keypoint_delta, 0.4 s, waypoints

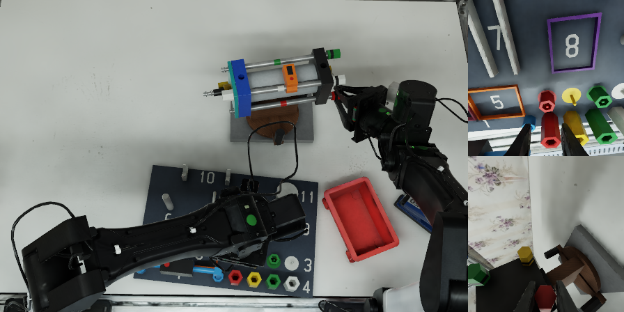R 218 864 444, -49 47 73, 8 86 -50, 19. L 15 921 148, 0 100 -1, 98 0 -20, 28. Camera 990, 1 94 34, 100 -1 0

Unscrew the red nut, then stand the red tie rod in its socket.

R509502500502510494499478514 L500500500496500501505500499
